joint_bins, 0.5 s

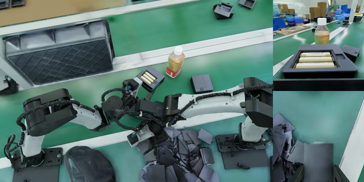R joints 77 105 67 -36 -25 -35, 20 -31 55, -35 34 -87, 87 46 -17, 45. L joints -69 121 48 70 -22 -1, 240 -42 122, 68 -73 -3, -73 -68 1, 82. Camera -148 7 884, 43 -1 -90, -7 -100 -2

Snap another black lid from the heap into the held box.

107 84 148 77 148 173 102 128 128 128 128 128 128 163
